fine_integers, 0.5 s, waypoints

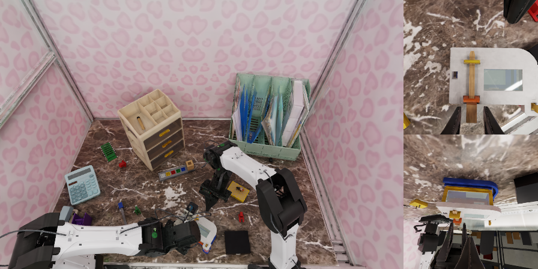R 198 -68 122, -52 33 -79, -49 -87 -5, 0. L 126 11 87, 41 -26 -87, -53 -85 1, 29. Camera -103 -57 912, 63 2 -77, 1 -100 -1
19849,-6777,12232,-27059,6858,9066,0,12648,1099,8695,27938,-8028,7181,2883

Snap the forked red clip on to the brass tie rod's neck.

20606,-12692,10340,-29606,3780,5592,2800,12373,1894,11849,26868,-9612,5349,2938
